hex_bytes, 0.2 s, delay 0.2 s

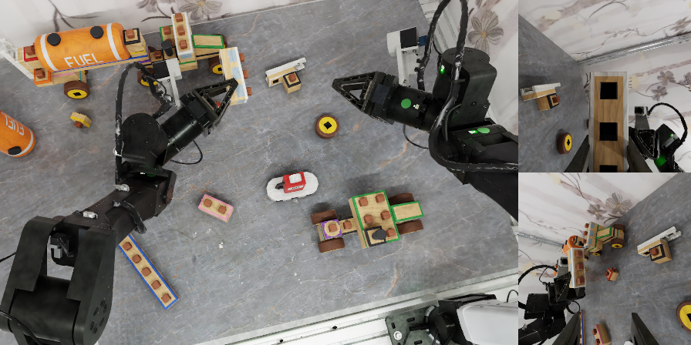R 148 573 309, -79 37 49, 52 83 21, 47. L -52 599 322, 74 -4 67, 13 -97 -20, 31. Camera 759, 0 96 27, 100 0 0

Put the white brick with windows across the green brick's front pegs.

84E78692B9087398837D87D984D8717987CE79FFFF
